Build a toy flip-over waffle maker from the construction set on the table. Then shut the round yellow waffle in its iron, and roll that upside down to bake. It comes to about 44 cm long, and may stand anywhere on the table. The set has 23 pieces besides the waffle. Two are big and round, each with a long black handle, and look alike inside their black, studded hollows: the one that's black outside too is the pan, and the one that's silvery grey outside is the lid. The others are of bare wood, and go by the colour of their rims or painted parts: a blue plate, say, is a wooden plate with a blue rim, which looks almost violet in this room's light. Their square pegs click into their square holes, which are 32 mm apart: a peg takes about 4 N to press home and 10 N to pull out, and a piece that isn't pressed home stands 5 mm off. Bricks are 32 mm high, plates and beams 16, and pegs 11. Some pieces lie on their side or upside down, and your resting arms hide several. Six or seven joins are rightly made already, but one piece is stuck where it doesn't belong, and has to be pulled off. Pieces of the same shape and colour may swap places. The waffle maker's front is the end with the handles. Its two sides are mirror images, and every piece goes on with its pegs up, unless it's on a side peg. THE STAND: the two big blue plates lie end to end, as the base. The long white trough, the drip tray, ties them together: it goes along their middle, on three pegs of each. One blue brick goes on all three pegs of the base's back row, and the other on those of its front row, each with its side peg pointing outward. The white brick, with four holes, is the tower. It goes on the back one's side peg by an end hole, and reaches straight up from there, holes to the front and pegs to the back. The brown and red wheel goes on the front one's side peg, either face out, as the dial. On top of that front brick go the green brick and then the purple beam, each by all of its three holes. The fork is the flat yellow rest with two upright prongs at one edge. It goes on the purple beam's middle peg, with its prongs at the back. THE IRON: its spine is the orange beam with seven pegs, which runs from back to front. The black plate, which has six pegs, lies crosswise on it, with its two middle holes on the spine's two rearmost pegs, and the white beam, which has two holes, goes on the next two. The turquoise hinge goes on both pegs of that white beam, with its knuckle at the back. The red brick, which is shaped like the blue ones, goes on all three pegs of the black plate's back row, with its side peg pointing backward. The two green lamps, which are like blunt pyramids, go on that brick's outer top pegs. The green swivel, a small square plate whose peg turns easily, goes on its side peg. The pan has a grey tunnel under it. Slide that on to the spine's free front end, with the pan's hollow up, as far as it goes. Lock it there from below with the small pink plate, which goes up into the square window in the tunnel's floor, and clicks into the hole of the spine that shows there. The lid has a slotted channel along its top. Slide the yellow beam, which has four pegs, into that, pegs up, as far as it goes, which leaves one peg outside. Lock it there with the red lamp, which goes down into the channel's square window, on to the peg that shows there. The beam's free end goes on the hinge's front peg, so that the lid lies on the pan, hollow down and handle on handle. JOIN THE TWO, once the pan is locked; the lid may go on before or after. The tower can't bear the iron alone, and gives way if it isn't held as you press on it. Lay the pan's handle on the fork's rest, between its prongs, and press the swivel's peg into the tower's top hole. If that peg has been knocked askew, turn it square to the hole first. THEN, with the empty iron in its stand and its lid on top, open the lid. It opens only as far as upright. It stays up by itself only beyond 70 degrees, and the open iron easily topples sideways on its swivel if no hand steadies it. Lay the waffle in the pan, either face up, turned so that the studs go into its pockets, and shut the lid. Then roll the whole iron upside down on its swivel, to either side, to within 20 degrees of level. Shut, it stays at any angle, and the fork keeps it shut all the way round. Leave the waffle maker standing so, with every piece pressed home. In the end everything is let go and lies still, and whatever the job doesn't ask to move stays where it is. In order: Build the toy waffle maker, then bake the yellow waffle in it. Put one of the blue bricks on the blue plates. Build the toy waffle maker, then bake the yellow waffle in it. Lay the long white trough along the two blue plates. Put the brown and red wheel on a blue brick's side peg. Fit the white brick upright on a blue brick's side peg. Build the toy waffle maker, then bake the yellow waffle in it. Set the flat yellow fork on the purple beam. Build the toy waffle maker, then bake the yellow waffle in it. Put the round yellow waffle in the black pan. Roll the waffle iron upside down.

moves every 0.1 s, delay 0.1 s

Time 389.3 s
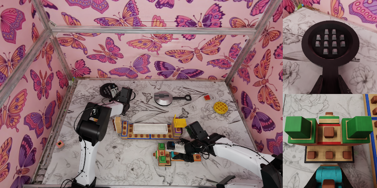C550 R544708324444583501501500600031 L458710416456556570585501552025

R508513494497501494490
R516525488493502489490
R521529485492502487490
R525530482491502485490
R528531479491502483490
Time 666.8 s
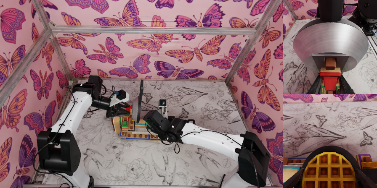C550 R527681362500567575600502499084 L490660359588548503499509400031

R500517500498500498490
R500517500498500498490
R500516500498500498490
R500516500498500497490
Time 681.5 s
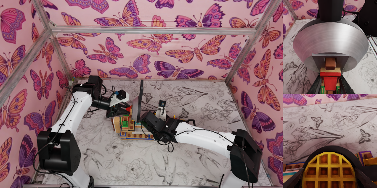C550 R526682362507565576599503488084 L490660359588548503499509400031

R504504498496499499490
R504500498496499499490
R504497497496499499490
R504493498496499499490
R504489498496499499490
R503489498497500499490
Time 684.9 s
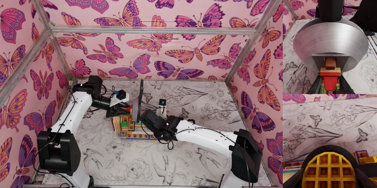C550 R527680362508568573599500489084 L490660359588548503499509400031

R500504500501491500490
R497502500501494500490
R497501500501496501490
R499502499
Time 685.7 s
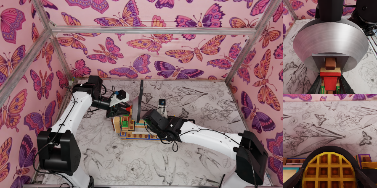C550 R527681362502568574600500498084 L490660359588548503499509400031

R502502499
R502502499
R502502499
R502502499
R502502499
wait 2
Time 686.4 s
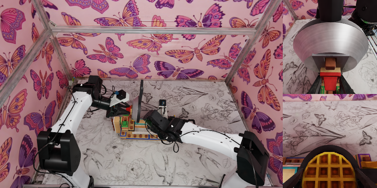C550 R527681362501567574600500498084 L490660359588548503499509400031

hold
hold
hold
R500502500
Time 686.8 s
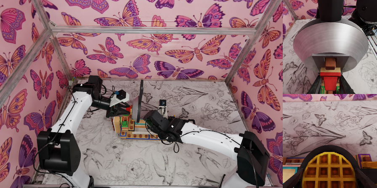C550 R527681362501567574600501498084 L490660359588548503499509400031

R500503500
R500505500
R500506500
R499506501
R499506501
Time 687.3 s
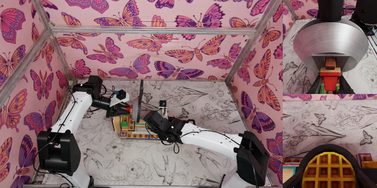C550 R527683362501567574600501498084 L490660359588548503499509400031

R499506501
R499508500
R499508500
R499508501
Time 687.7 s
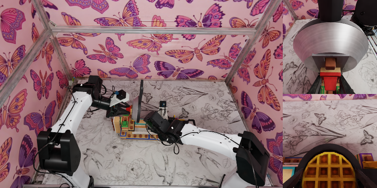C550 R527684362501567574600501498084 L490660359588548503499509400031

R499507501
R499506501
R499506500
R500506500
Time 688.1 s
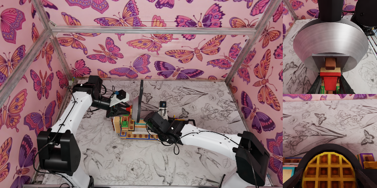C550 R527684362500567575600502498084 L490660359588548503499509400031

R500506500
R500506500
R499505500
R499505500
R499505500
R499505500
R500505500
R499505500
R499505500
R499505500
R500505500
R500505500
R500504500
R500503500
R500503500
R500503500
R499503500
R500503500
R500503500
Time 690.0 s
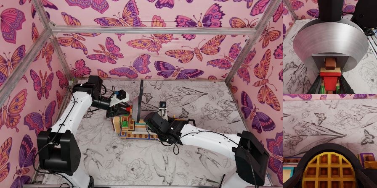C550 R527685362500567574600501498084 L490660359588548503499509400031

R500503500
R500503500
R500503500499500499514
R500503500499500499511
R500502500499500499509
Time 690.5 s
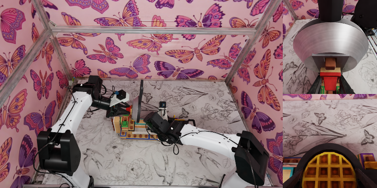C550 R527685362501567574600501498089 L490660359588548503499509400031

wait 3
R500496499
R500492499
R500481499
R500470499
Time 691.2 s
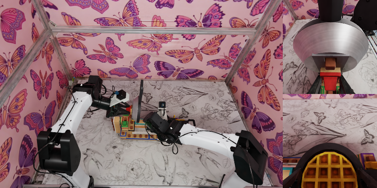C550 R527685362502567574600500498093 L490660359588548503499509400031

R500472500
R501480500
R503489498
R502490498
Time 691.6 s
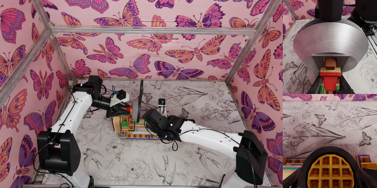C550 R527681362502568573600499498093 L490660359588548503499509400031

R501488499
R500488500
R500488500502500503500
R500487500502500503500
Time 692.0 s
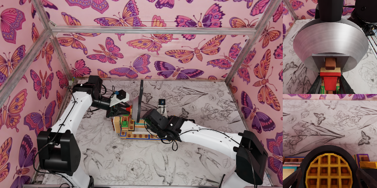C550 R527681362503569573600498498093 L490660359588548503499509400031

R500487500502500503500
R500488500502500503500
R500487500502500503500
R500488500502500503500
R500487500502500503500
R500487500502500503500
R500488500502500503500
R500487500502500503500
R500487500502500503500
R500487500502500503500
R500487500502500503500
R500487500502500503500
R500487500502500503500
R500488500502500502500
R499491501
R499495501
hold
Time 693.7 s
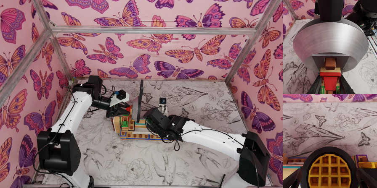C550 R527678362501568574600500499093 L490660359588548503499509400031

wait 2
R500487493
R500474485
R525472496497503498500
R549476507493506495500
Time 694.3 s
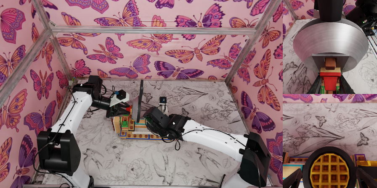C550 R527674360501568573600500499093 L490660359588548503499509400031

R574490514488509491500
R583501513484508489500
R581508502482505490500
R578509494481503492500
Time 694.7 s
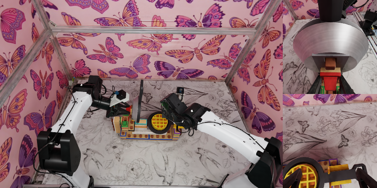C550 R550667366513573567599495486093 L490660359588548503499509400031

R577510485480502494500
R576514478478502495500
R573518468476502497500 L503499500498500500500
R569519461476502499500 L506498500497499501500
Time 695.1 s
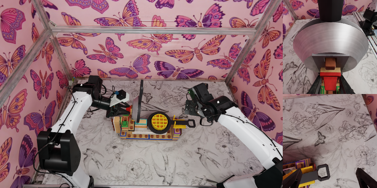C550 R577665365522582554597490477093 L490660359588548503499509400031

R564519451476502503500 L512497501496499501500
R560518444477502506500 L517496501496500502500
R551517436478502510500 L523496502497500504500
R543517431479502513500 L526498503496499506500
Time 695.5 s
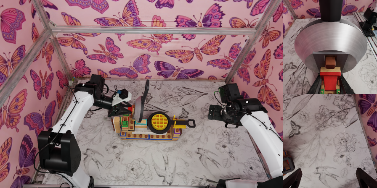C550 R602666352524590536594488468093 L492659360587549503499507400031

R526516435482501514500 L528500504496499507500
R514516442485500515500 L528502505495498507500
R501515456488497514500 L527504506495498507500
R496514466491497512500 L526506506494497507500
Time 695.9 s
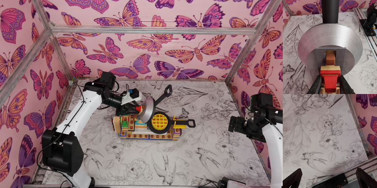C550 R616666333517596523591494459093 L501659360583556501497505400031

R492513479493496509500 L524508506495497507500
R490512488494495507500 L523509506495497507500
R491511494495496505500 L521511505496497508500
R493511496495497505500 L521512504497497508500
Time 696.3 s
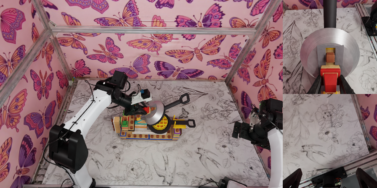C550 R616667327511597520592498460093 L510663360578562499497502400031

R495510496496498504500 L520514503497498507500
R495510497496498504500 L519515503498498507500
R495510497496499504500 L517516503498498507500
R495510497496499504500 L516516502498498507500
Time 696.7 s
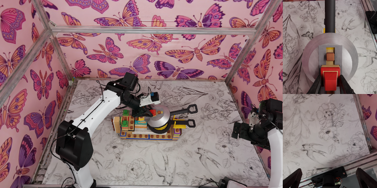C550 R615667327510597520592498462093 L517668361572569499497501400031

R495510497496499504500 L514516502498498506500
R495510497496499503500 L513514502498498506500
R495510497496499503500 L510511501499498504500
R496510497496499503500 L509509501499498503500
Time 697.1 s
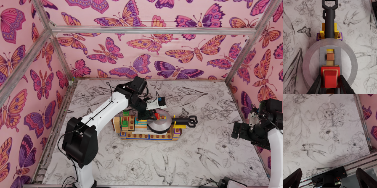C550 R615667327510597520592498462093 L521676360566576499498501400031

R496510497496499503500 L506505500
R496510497496499503500 L506504500498499500500
R496510497496499503500 L504504501
R496510497496499503500 L504504501
